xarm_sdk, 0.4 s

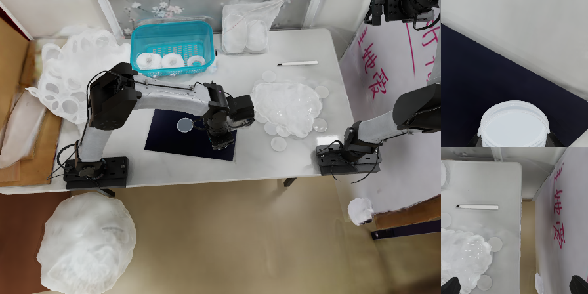R 268 -442 319, 47 2 -88, 3 -100 0, 95. L 78 8 24, 1 -2 -100, -96 -29 0, 53. Camera -286 13 872, 37 -1 -93, -6 -100 -1
right.set_servo_cartesian([267.7, -442.5, 319.3, -179.8, -28.1, 1.7])
right.set_gripper_position(850)
left.set_servo_cartesian([77.7, 8.2, 23.9, -179.8, -1.1, -73.2])
left.set_gripper_position(480)

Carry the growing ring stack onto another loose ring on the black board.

right.set_servo_cartesian([267.6, -442.4, 319.3, -179.7, -28.1, 1.7])
left.set_servo_cartesian([78.7, 6.5, 14.4, -179.7, -0.8, -73.2])
left.set_gripper_position(573)
